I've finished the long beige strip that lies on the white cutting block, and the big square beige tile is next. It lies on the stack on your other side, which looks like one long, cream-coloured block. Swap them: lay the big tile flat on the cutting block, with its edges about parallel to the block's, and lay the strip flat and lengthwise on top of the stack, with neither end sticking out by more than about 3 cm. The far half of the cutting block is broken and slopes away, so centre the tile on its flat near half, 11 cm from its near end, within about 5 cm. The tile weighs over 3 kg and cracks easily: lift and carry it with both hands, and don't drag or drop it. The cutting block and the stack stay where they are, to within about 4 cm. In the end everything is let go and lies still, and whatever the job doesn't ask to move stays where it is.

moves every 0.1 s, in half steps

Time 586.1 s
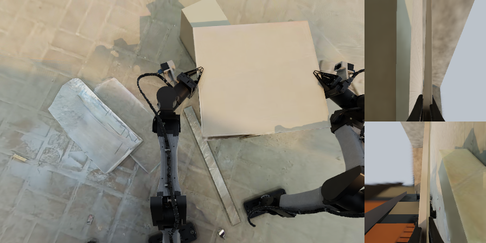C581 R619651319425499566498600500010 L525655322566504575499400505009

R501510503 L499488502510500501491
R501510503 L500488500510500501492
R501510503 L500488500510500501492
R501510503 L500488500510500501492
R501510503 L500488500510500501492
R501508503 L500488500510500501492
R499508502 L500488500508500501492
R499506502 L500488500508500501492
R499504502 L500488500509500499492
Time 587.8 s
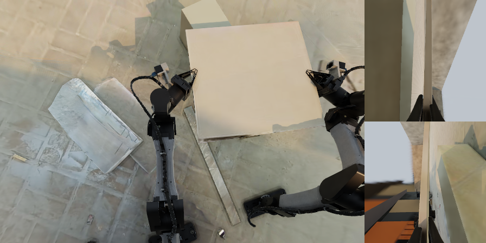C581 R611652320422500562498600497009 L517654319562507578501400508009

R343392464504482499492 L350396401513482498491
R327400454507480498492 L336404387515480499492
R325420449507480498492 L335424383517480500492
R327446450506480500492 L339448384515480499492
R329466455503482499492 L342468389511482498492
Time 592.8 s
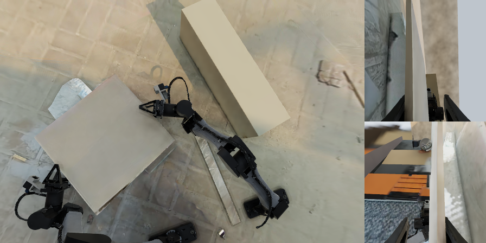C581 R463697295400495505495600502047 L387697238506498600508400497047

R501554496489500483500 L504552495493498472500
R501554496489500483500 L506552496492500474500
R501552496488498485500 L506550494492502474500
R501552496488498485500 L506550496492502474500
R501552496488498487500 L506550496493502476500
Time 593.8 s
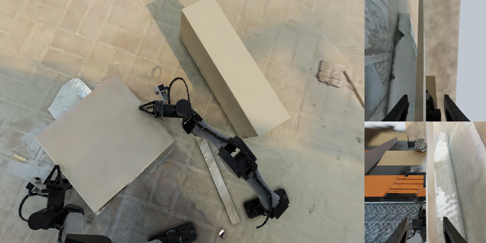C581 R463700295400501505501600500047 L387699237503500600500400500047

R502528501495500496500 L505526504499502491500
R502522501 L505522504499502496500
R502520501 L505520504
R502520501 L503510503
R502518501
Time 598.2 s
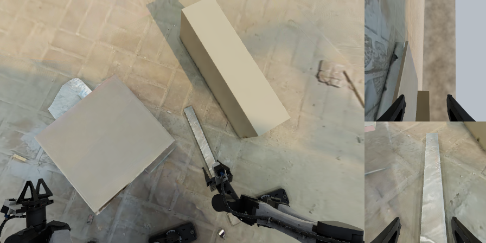C581 R540713237464556575591503541069 L373686225484500599498400500054

R535504508507512492500 L500504500
R530504504505508491500 L500504500
R528504504505506491500 L500504500
R523504502503506492500 L500504500
R515502501 L500504500
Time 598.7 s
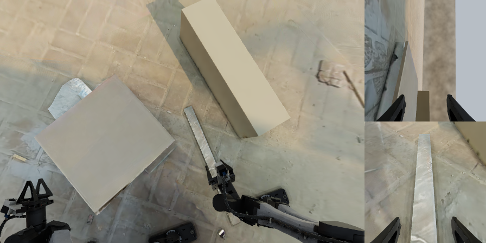C581 R543713238469555578593499538069 L373686225484500599498400500054

R507502498 L500504500
L500504500
L500504500
L500504500
L500504500
R493512502 L500504500
R490524505 L500504500
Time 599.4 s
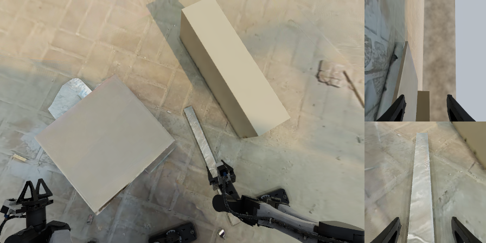C581 R544714237471555578593497537069 L373685225484500599498400500054

R487542506499498502500 L500504500
R485550507 L500504500
R483544507501496504500 L500504500
R478532507501496509500 L500504500
R483526505500496506500 L500504500
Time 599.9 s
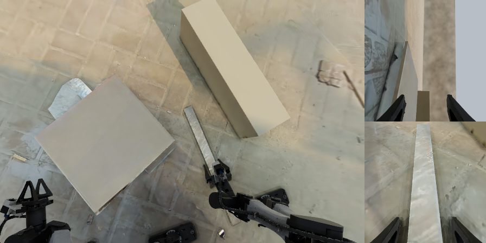C581 R542721238470553579593499536069 L373685225484500599498400500054

R493530502 L500504500
R501530498496494494481 L500504500
R504530495494494494481 L500504500
R507528492492492493489 L500504500
R507530492491492490500 L500504500
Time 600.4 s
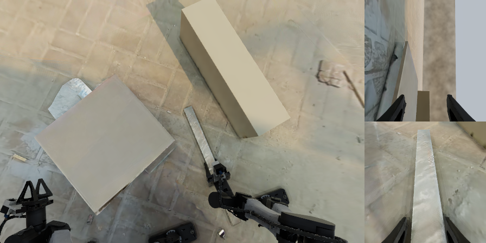C581 R541721239469550581594501535051 L373685225484500599498400500055

R505530491491492490500 L500504500
R505530491491492490500
R507528492491494490476 L500504500
R508528490491494490476
R508528488491494490486
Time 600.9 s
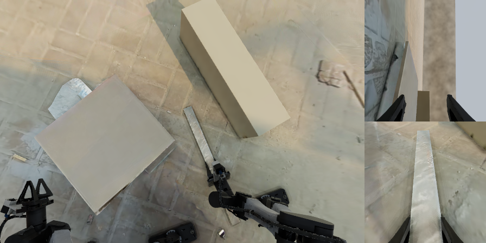C581 R541721240469549581593500536040 L373686225484500599498400500055

R508528488491494490487
R508528488491494490487
R508520488491494490490
R508512488491494490490
R508492488489494490490
R506470489490494492490
R505452493494496494490
R498430499
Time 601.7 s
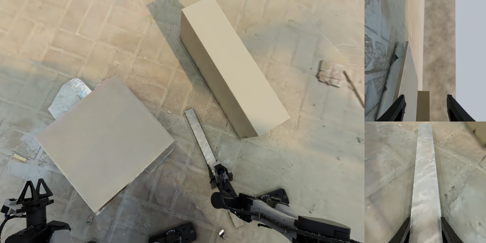C581 R543719237469557576592497540040 L373686225484500599498400500055

R490426505
R481424510504502506490
R476434513507504511490
R473440516510506514490
R473446518511506517490
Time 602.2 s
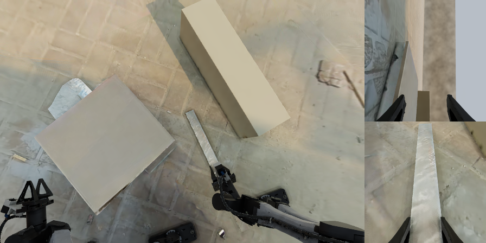C581 R545716236471561574591493541040 L373686225484500599498400500055

R473446518511506517490
R473446518510506519490
R473446518512506519490
R473450518512506519490
R475456517511506517490
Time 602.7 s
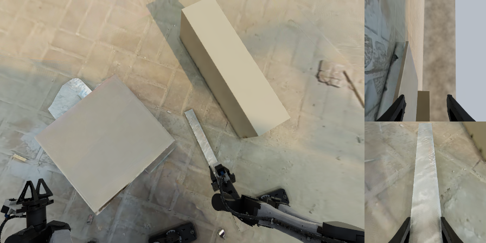C581 R543713236470560574591495541040 L373686225484500599498400500055

R482464515510506514490
R490474511509506512490
R497486508506504506490
R499494504
hold
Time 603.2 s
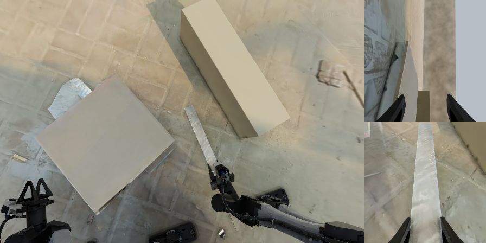C581 R541709238469555578592498538040 L373686225484500599498400500055

hold
hold
hold
R501504498
hold
R501504498
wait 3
R499490515
R498476531498498499490
R491446562498494499490
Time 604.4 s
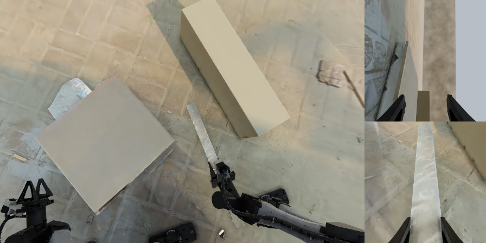C581 R543708242471555579593497536040 L373686225484500599498400500055

R482420583499490502490
R474400599499484502490
R469398601498478499490
R470402604496474494490
R468406603496470494490
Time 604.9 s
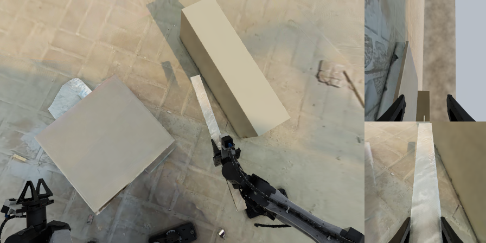C581 R542687267472552581595500532040 L373686225484500599498400500055

R470418604494470494490
R472424605491468495490
R477428608491470497490
R478424611494470500490
R488426614496470501490
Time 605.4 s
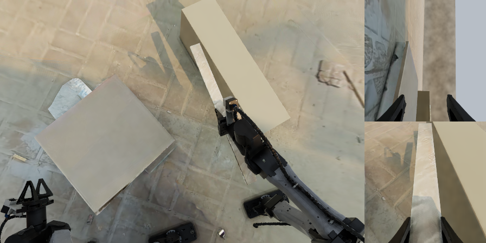C581 R543672294471555578593498536040 L373686225484500599498400500055

R493428616497470503490
R504440620497472503490
R513450621496474505490
R522462620496474505490
R528468620498474506490
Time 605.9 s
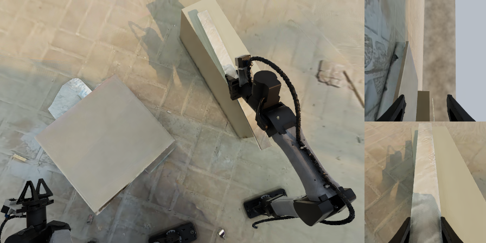C581 R552663324470557577593497538040 L373686225484500599498400500055

R524484606498474506490
R518496593500474506490
R498518554499474508490
R483534526499474508490
R466534501501474509490
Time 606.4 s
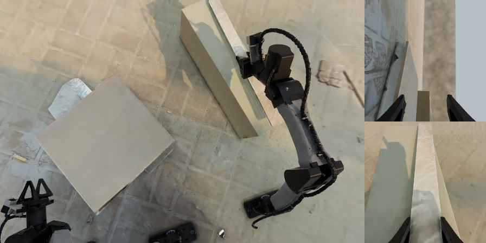C581 R563668342471559575592497538040 L373686225484500599498400500055

R458526494505474510490
R460526494505476510490
R463532491503478510490
R464522487501480509490
R467516486499480508490
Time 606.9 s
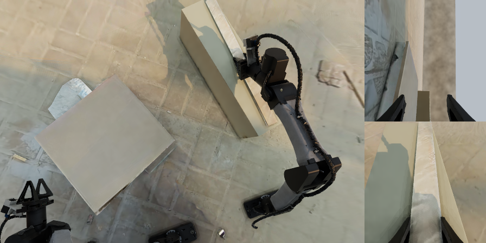C581 R562672343469557576592497540040 L373686225484500599498400500055

R468514482497480508490
R468514482497480508490
R468514482497480508490
R468514482497480508490
R468514482495480507490
R470514483495482507490
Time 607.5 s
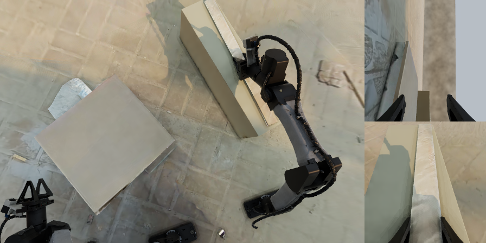C581 R561672343467555577591497541040 L373686225484500599498400500055

R474514484494484506490
R477512486494486504490
R482512485493490502490
R489512490493494502490
R494512492494498500490
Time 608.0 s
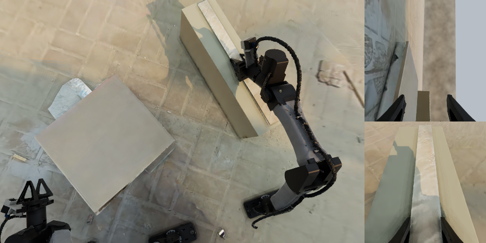C581 R559672342461554575588500547040 L373686225484500599498400500055

R496512492494498500490
R496510492494498500490
R496512492494498500490
R496512492494500500490
R496510494494500500490
R498510495
R498510495
R498510495
R498510495
R499510496
R499510496
R499510496
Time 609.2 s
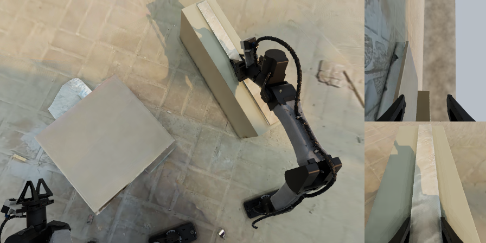C581 R558672342460555574588500547040 L373686225484500599498400500055

R499510497
R501510498
R501508498
R501508498
R500506500
R500506500
R500506500
R500506500
R500506500
R500506500
R500506500
R500506500
R500506500
R500506500
R500506500498500499525
R500506500498500499525
R502506501499500497518
